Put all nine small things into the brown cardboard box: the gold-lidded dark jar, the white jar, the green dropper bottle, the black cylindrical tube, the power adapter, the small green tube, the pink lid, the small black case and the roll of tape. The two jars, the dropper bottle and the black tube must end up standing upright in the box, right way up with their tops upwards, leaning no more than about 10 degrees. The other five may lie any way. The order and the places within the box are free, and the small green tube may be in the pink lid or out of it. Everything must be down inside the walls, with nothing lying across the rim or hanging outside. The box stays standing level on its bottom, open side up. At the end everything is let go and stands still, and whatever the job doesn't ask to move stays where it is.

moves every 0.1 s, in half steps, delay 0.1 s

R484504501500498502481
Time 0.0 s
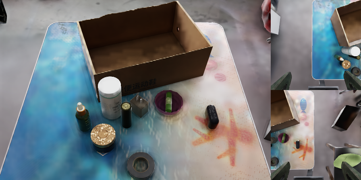C551 R576564337502588547600499498092 L436566336499589546600500502092

R468508502500498502481
R442514504502496502491
R425512503504494501500
R438506498506498501500
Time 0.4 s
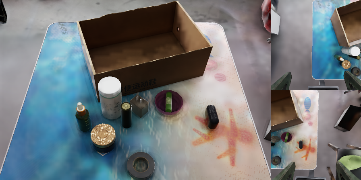C551 R567567339498589545600500504074 L436566336499589546600500502092

R440504498508500500500
R435506501508498500500
R425510501508496500500
R449506498506500499500
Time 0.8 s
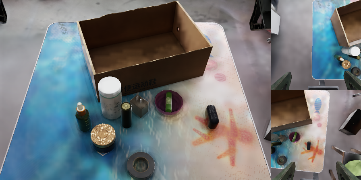C551 R555569339494588548599501511074 L436566336499589546600500502092

R449506498506500499500
R441504502508498500500
R427508502508492500500
R449506502506498501500
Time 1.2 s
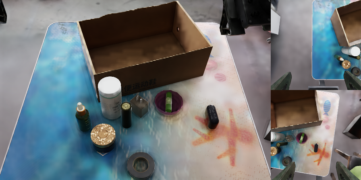C551 R543571340491587549599501517074 L436566336499589546600500502092

R448512504506496499500
R438518508506494499500
R424524507506490499500
R448520506504496497500
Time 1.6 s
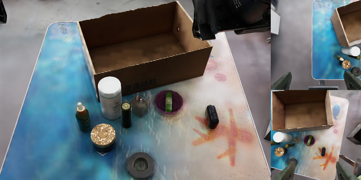C551 R531573340486585551597501524074 L436566336499589546600500502092

R448522506504496497500
R441522510506494499500
R424528509506488499500
R446524505504492497500
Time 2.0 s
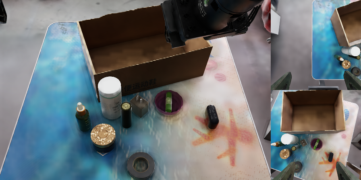C551 R520576341482583553595501531074 L436566336499589546600500502092

R448526504504494497500
R440526506506492499500
R426534507504490499500
R448530504502492498500
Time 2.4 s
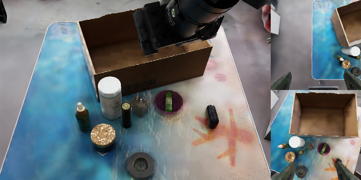C551 R509580342478582553593501538074 L436566336499589546600500502092

R448534504502494500500
R440534506506492501500
R427542504504490499500
R451540502501494496500
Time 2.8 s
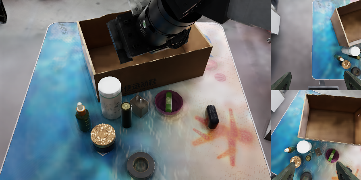C551 R498585343473580553590501544074 L436566336499589546600500502092

R456546503502494498500
R454550505504494499500
R451558502504494497500
R463556499501494496500
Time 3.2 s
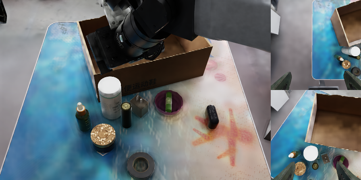C551 R489592344470580552588502548074 L436566336499589546600500502092

R479550498
R490542500
R496540499
R496536499
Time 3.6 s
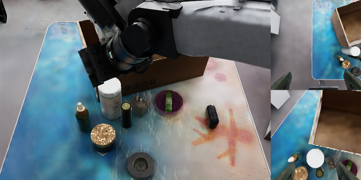C551 R487599344469579552587502550074 L436566336499589546600500502092

R498530498
R496526499
R498524498
R498524498
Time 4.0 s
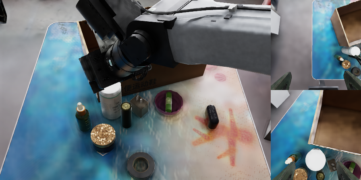C551 R486602344469580552587501550074 L436566336499589546600500502092

R500526498
R500522498
R500518498
R498510500
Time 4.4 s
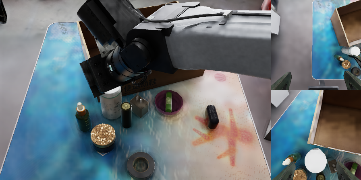C551 R487605344469580552587501550074 L436566336499589546600500502092

R498508500
R498506500
R498506500
R500506500
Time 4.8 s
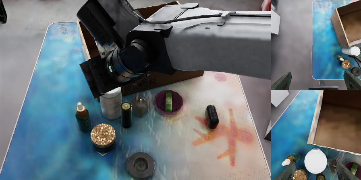C551 R486605344469580552587501550074 L436566336499589546600500502092

R500506500
hold
hold
hold
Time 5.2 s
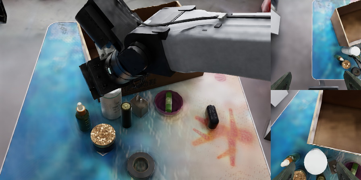C551 R486606344470580553587500549074 L436566336499589546600500502092

hold
R498518502
R497536507
R501552504
R504554501
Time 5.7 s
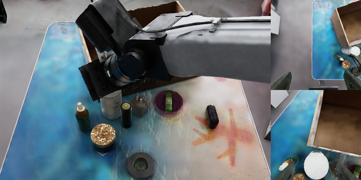C551 R485610345470579553587500549074 L436566336499589546600500502092

R504544501
R504534501
R504520501
R504516501
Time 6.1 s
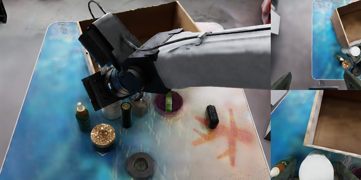C551 R486617344470580553587500549074 L436566336499589546600500502092

R503514504
R503518504
R505520503
R505516503
